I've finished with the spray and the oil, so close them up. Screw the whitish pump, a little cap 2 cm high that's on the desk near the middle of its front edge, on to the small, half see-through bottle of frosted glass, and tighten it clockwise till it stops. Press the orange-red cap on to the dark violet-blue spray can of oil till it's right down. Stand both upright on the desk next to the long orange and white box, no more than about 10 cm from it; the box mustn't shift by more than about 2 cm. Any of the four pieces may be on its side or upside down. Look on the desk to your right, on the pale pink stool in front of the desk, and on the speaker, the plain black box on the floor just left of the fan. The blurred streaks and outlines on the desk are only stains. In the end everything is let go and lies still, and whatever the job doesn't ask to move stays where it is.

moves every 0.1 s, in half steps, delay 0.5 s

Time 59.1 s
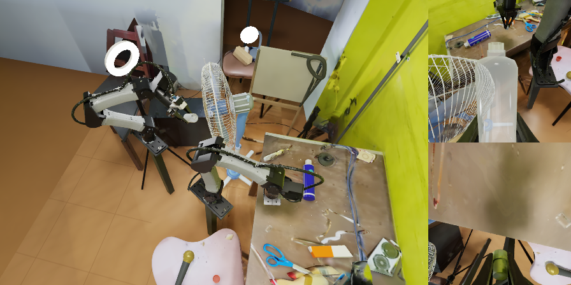C558 R563750344516597520499520402016 L478717417573546450437519425037

R459472565509440476490
R456470565510440475490
R452470567510440475490
R448468566511440476490
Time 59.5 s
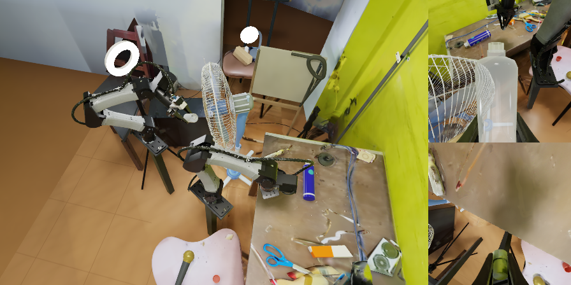C558 R560745352520594527528521406016 L478717417573546450437519425037

R445466566510440477490
R442464567510440477490
R437460567511442476490
R435454566511442476490
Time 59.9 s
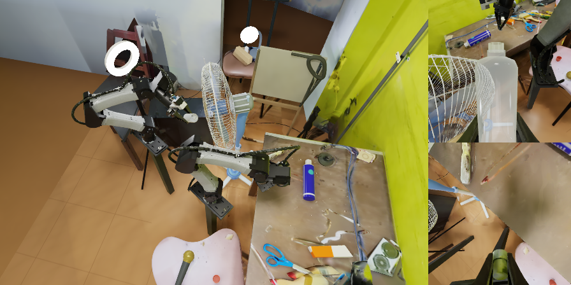C558 R555741360523591535554518418016 L478717417573546450437519425037

R434450568511442476490
R434446568511442476490
R438442566513444474490
R439440561515446474490
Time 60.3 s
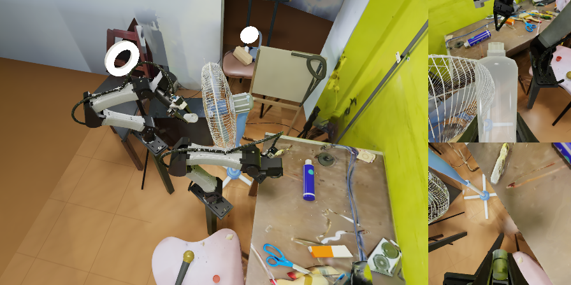C558 R548735369522587543576512436016 L478717417573546450437519425037

R439442559515446474490
R440444557516446477490
R441446553516446477490
R443448549516446477490
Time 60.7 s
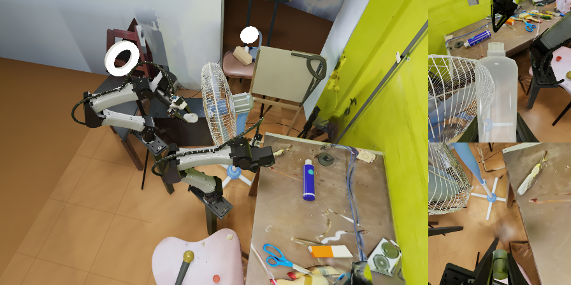C558 R538729378518584551592505460016 L478717417573546450437519425037

R444450545517446475490
R444448542517446475490
R445450538515446474490
R444450535515446474490
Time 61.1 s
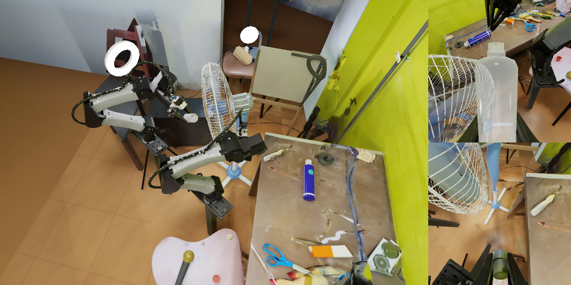C558 R530721387513579560599495486016 L478717417573546450437519425037

R445454531515446474490
R448456528517446475490
R447458525515446474490
R449460523514444476490
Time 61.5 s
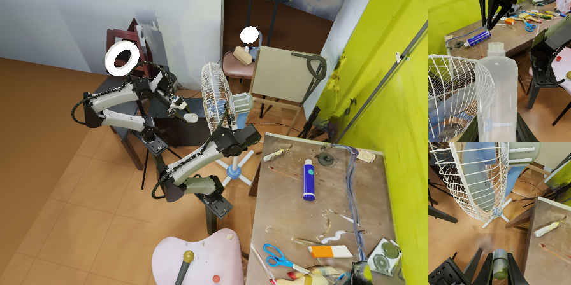C558 R522715393504576565598485512016 L478717417573546450437519425037

R450464522514444476490
R452466518514444476490
R451468517514444476490
R449466516515444474490
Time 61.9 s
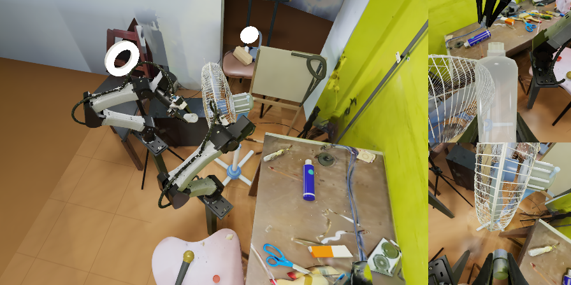C558 R514710397496573568589472535016 L478717417573546450437519425037

R450468514517444475490
R453470511517444475490
R454472510517444475490
R453472508517442475490
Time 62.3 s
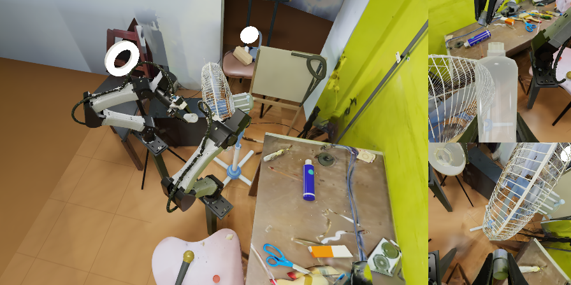C558 R508706400486572568573461556016 L478717417573546450437519425037

R451472507517442475490
R451474507519444476490
R449476506519444476490
R453478504517446478490
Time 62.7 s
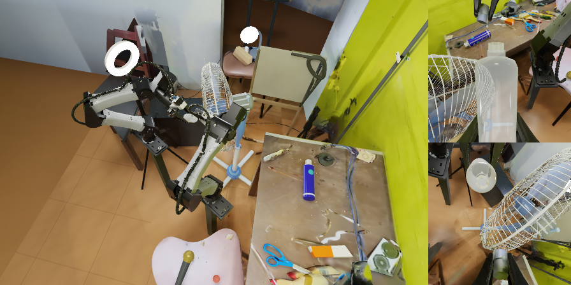C558 R502702402477571567552451570016 L478717417573546450437519425037

R466482501515458484490
R472486501514466486490
R472488501513470490490
R469486501514468488490
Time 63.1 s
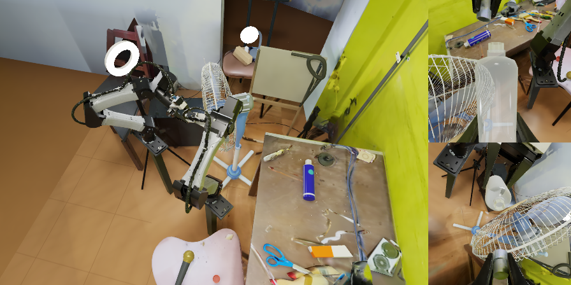C558 R495700404467571563525443578016 L478717417573546450437519425037

R473486502514470488490
R479488501512476491490
R480490502511480493490
R479492504512482494490
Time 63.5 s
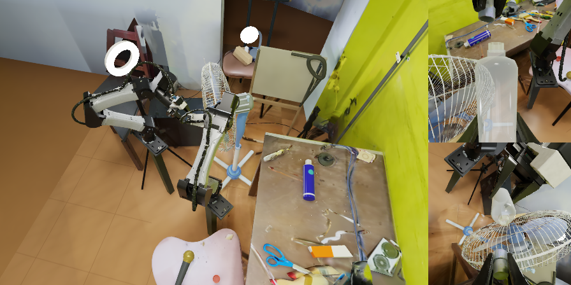C558 R491699404462571559506438578016 L478717417573546450437519425037

R482492504511486496490
R489492504510490497490
R495492503510494497490
R496492502507494498490
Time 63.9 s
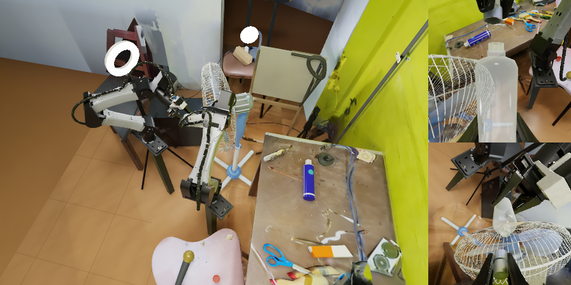C558 R489698405459571557495436577016 L478717417573546450437519425037

R496492502507496498490
R496494502507496498490
R496494502507496498490
R496494502506496499490
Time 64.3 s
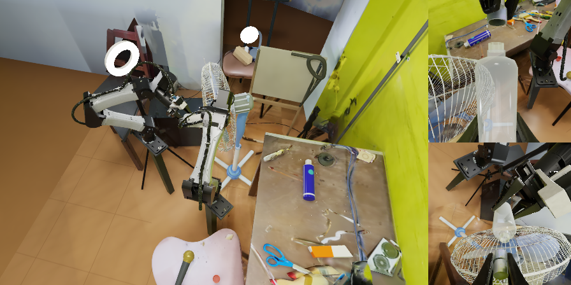C558 R487698405457571556492435576016 L478717417573546450437519425037

R497498500
hold
hold
hold
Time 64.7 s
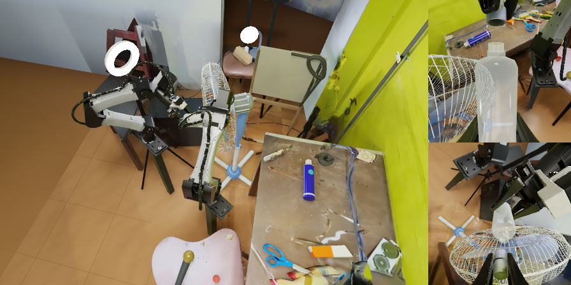C558 R487698405457571556490435575016 L478717417573546450437519425037

hold
R492504504
R488508509
R488510509
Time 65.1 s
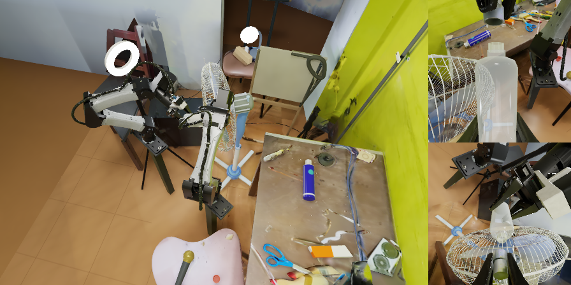C558 R487698406457570557489434574016 L478717417573546450437519425037

R494512511
R501512511497506500490
R504512511497506498490
R505512509497506498490
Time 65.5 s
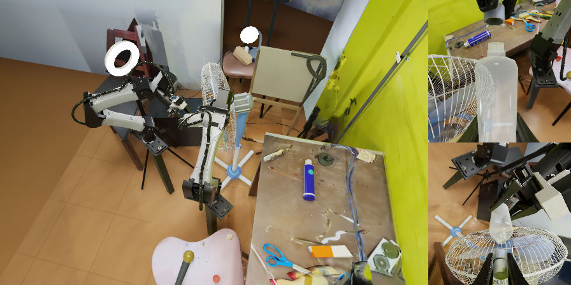C558 R486698406455570556488433573016 L478717417573546450437519425037

R507512508497506498490
R507514508497508498490
R507512508497508498490
R505512507497508498490
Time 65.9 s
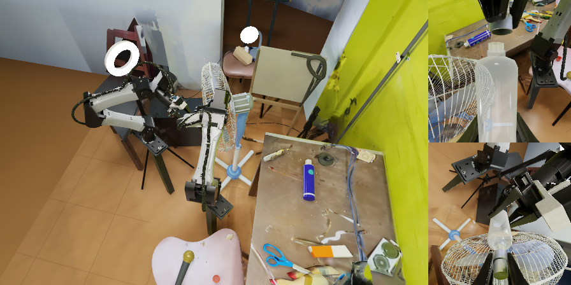C558 R484699407454569556487432573016 L478717417573546450437519425037

R505512507497508498490
R507514508494506498490
R505514509494506498490
R505514509496506499490
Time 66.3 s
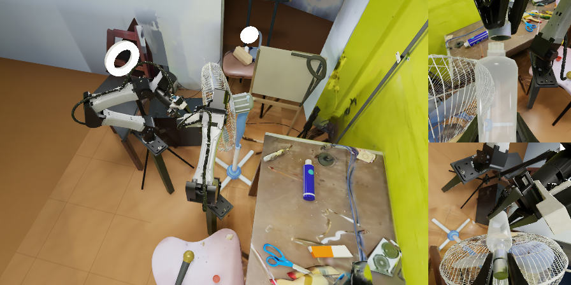C558 R483699408454569556487432572016 L478717417573546450437518425037

R504514508497506498490
R504514508496506499490
R505512507494506498490 L502496501
R507512508494506498490 L503494500
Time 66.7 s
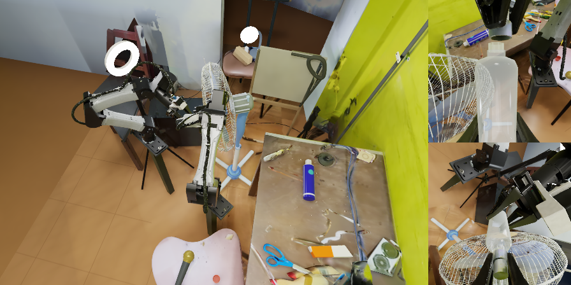C558 R483699408454568557487432572016 L477717417573546450437518425037

R508514506494506498490 L501494498
R508514506494506498490 L501494498
R506512505494506498490 L503494500
R503512505496504499490 L501494498
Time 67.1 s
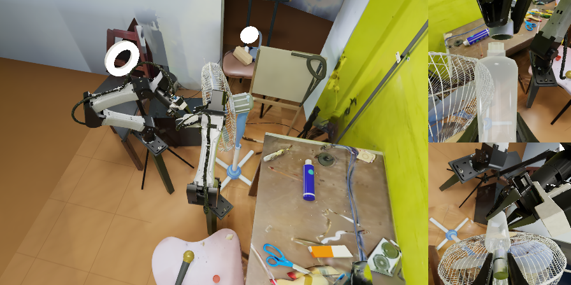C558 R482699408454568557487431571016 L477718417573547450437518424037

R499508504 L501494498
hold
R500496497
R500496497
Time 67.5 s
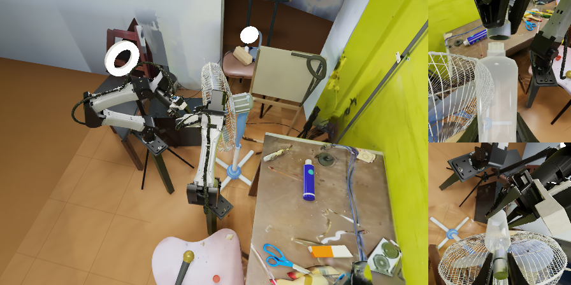C558 R483700408456569558488432572016 L477718417573547451437518424037

R500496497
R500496497
R500496497
hold
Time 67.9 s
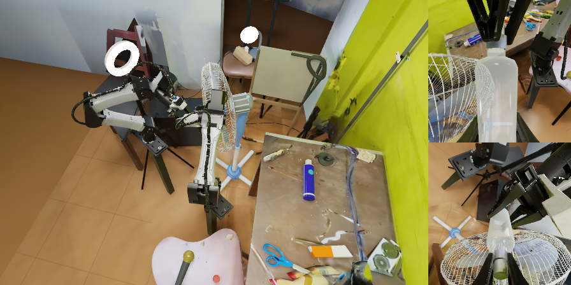C558 R483702409457570557488433573016 L478717417573546450437519424037

R500500500
R499504502
R498506503
R496510505
R498508503478532528490
R498508503455564554490
R498506503438590576490
R498506503429604587490 L501496498
R498506503425610591490 L503496500
R498506503423612595490 L502496501
R498508503422614596490 L503496502
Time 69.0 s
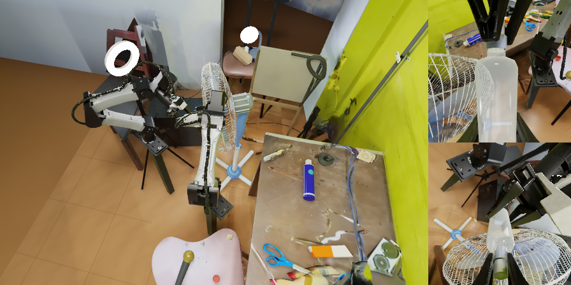C558 R483702409457569558503437578016 L477718417573547450437518424037

R496508502422614596490 L502496501
R496508502420614598490 L502496501
R496508502420614598490 L503496502
R496508502420614598490 L503496502
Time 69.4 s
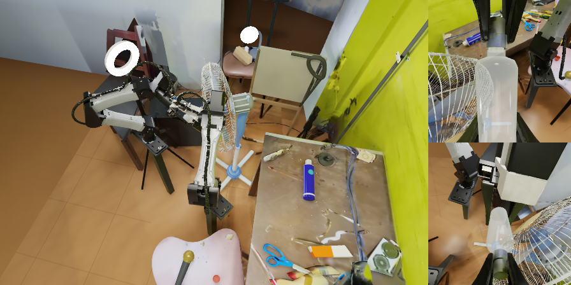C558 R484702410457570557563478574016 L477718417573547450437517425037

R496508499420614598490
R497508498420614598490
R497508498420614598490 L500502503
R494508498420614598490 L500502503
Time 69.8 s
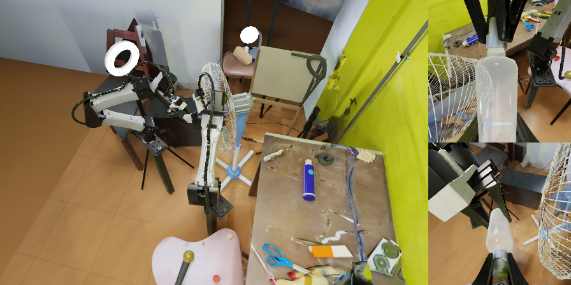C558 R484702410456569557590535527016 L477717417573546449436518425037

R494508498420614598490 L500502503
R494506498420614598490
R496506499420614598490 L502502504
R494506501441584571490 L501502506
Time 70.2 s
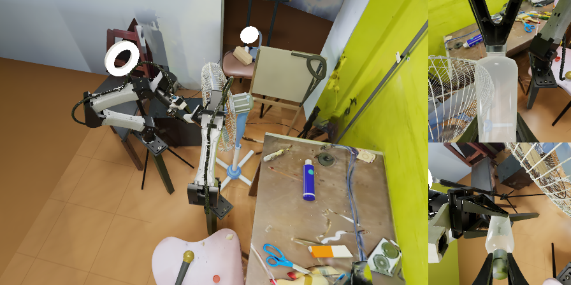C558 R485702410456569557560570461016 L477717417573546449436519425037

R496504502460556550490 L504502508
R496504502476532530490 L505502507
R496504502484520520490 L503500505
R496504502489512514490 L503500505
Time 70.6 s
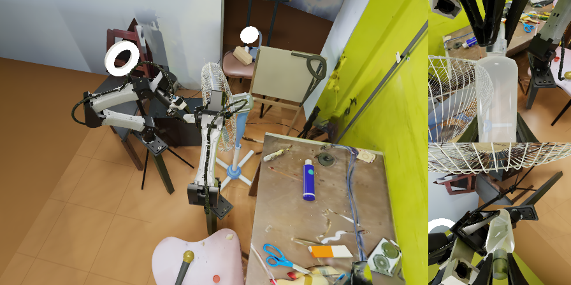C558 R485703409455569557496562422017 L477717416572546448436517425037

R496502502490510513490 L504500508
R496502502493508509490 L504500508
R496502502494504508490 L503500505
R496502502496502505490 L503500502
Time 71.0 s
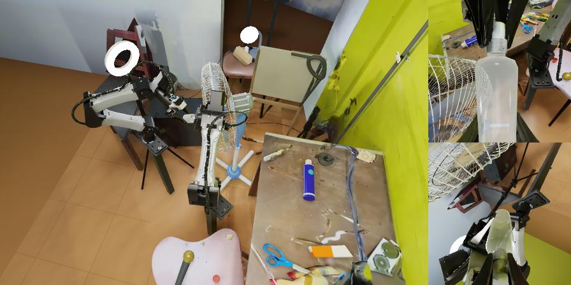C558 R484703409456569557470549418017 L477717416572546448436516425037

R496502502
R496502502
R494502501
R494500501
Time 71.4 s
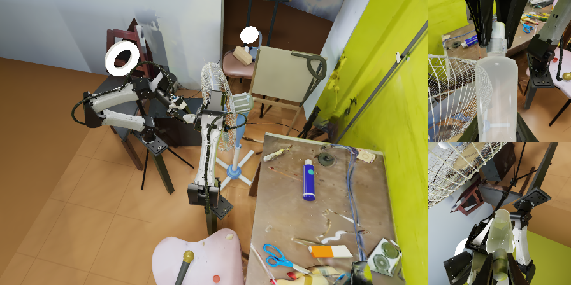C558 R484703409456569557465545418017 L477717416572546448436516425037

R496500499
R496500499
R494500498
R494500498
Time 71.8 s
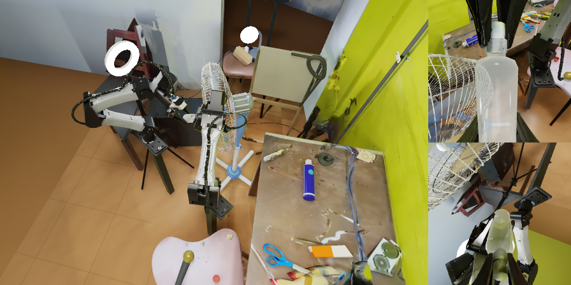C558 R485703409456569557463544418017 L477717417573546449437517425037

R496500499 L502498501498500499533
R495500496 L502498501498500499533
R497498498 L498500499497502500529
R507492498509496492490 L486522492492502514500
